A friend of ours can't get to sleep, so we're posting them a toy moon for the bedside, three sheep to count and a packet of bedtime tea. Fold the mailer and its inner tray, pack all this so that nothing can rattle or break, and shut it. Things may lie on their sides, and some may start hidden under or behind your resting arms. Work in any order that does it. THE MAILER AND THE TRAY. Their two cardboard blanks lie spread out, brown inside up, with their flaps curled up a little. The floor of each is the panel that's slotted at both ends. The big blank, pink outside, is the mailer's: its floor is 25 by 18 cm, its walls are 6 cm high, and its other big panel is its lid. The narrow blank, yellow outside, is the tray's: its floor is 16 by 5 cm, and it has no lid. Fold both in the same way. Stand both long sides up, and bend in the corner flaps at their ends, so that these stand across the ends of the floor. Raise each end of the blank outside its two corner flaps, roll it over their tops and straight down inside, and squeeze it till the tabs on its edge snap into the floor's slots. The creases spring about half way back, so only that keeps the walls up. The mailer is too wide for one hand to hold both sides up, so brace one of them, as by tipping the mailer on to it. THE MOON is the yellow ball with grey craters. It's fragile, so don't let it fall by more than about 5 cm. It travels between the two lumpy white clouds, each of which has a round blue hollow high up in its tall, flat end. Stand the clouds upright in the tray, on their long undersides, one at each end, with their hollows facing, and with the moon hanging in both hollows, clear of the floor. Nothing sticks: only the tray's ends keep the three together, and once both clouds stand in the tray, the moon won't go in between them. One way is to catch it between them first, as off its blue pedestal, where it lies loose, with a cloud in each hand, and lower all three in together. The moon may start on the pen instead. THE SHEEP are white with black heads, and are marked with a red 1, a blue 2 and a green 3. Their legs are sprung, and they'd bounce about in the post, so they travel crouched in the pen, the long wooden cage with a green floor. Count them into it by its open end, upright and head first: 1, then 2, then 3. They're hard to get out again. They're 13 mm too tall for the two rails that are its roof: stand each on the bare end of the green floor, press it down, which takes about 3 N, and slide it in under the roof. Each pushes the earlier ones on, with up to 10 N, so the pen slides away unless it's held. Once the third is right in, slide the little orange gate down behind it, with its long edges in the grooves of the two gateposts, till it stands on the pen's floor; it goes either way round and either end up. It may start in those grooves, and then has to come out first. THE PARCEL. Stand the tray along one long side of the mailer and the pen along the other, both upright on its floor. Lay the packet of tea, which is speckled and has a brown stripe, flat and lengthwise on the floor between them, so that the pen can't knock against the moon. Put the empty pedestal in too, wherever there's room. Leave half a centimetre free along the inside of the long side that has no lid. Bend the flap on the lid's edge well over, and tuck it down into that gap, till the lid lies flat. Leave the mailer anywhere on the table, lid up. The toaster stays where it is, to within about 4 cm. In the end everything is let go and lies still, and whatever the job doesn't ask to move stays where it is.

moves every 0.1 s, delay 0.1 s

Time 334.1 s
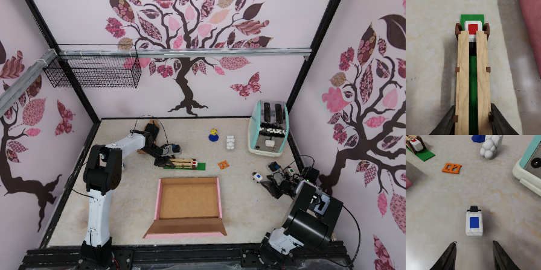C549 R570707363448559562576500565044 L465714389564577497496500400039

R494501510504500503500
R493504508503500503500
R494502506502500503500
R495502505502500503500
